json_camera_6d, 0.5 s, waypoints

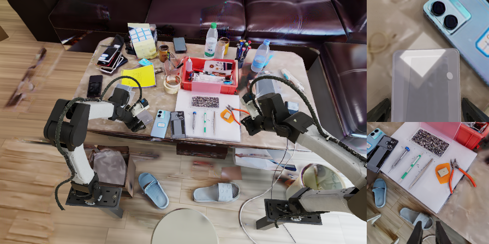R 244 -4 876, -33 -6 94, 86 -42 28, 17. L -220 -4 1093, 38 22 90, 61 67 -42, 86. Camera 944, 1 -53 -85
{"right": {"position": [0.244, -0.004, 0.876], "rotation": [-0.381, -0.904, -0.191, 0.863, -0.423, 0.278], "gripper": 0.017}, "left": {"position": [-0.220, -0.004, 1.093], "rotation": [0.697, -0.706, -0.124, 0.608, 0.674, -0.421], "gripper": 0.086}}

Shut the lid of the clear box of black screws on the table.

{"right": {"position": [0.244, -0.003, 0.876], "rotation": [-0.381, -0.905, -0.190, 0.864, -0.421, 0.276], "gripper": 0.016}, "left": {"position": [-0.220, -0.007, 1.093], "rotation": [0.692, -0.708, -0.140, 0.606, 0.675, -0.420], "gripper": 0.087}}
